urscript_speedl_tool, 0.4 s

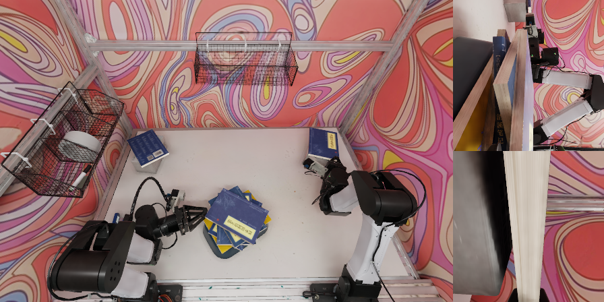R 469 700 528, 47 5 88, 1 -100 5, 10. L -78 675 280, 93 6 35, 6 -100 0, 37. Camera 798, 0 77 64, 100 0 0

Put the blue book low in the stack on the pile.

speedl(in_tool([0.015, 0.121, -0.031, -0.01, 0.42, -0.03]), a=5) # right
rq_move(254) # right
speedl(in_tool([0.037, 0.026, -0.051, -0.02, 0.08, 0.05]), a=5) # left
rq_move(152) # left
